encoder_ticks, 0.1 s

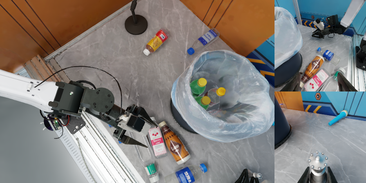R joints -19 103 26 54 -39 -15, 393 -328 61, 88 36 -32, 38 -92 -1, 29. L joints -51 58 35 5 15 4, 191 3 220, 38 -87 -30, -92 -40 2, 62. Camera 148 -1 747, 18 23 -96, 77 -63 0
1830,3225,2340,2659,1601,1877,29,1473,2711,2448,2100,2221,2098,62

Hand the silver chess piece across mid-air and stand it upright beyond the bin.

1819,3308,2357,2750,1615,1886,22,1473,2713,2445,2101,2222,2096,62
